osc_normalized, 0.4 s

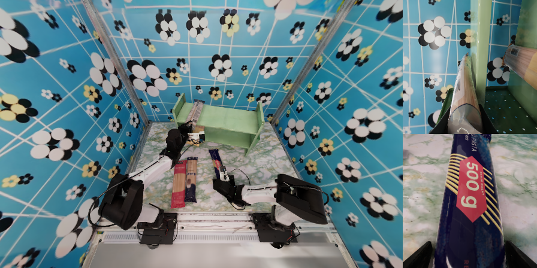R 229 -52 17, 75 15 -64, 20 -98 0, 87. L 448 135 289, 94 -34 -2, -2 0 -100, 26. Camera -45 66 794, 64 1 -77, 0 -100 -1

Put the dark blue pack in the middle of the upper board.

[0.001, -0.004, 0.001, -0.002, 0.004, -0.002, 0.21, 0.002, 0.003, 0.005, 0.000, 0.013, -0.008, -0.62]
